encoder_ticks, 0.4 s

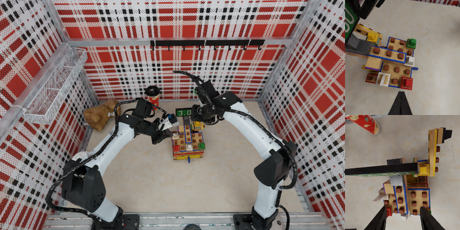R joints 32 110 115 -66 1 34, 396 -55 255, 43 26 -87, 3 -96 -27, 46. L joints -22 90 78 -46 38 46, 318 67 227, 16 -73 -67, -98 -20 -1, 0. Camera -122 57 899, 64 0 -77, -1 -100 -1
2415,3296,3359,1301,2059,2438,46,1803,3076,2935,1527,2481,2567,0

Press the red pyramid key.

2259,3185,3213,1486,1842,2449,47,1689,3187,3113,1320,2270,2532,0
